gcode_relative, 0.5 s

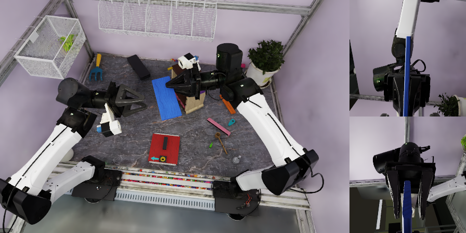R 210 9 431, -22 97 -9, 1 -9 -100, 6. L 148 87 420, -4 -99 11, -1 -11 -99, 32. Camera -160 -30 888, 50 3 -87, 10 -100 2

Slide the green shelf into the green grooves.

T1 G91 G1 X-0.5 Y-0.2 Z0.0 A0.2 B0.3 C-0.1 S0.0
T2 G91 G1 X0.0 Y0.0 Z0.0 A0.0 B0.2 C0.0 S32.1
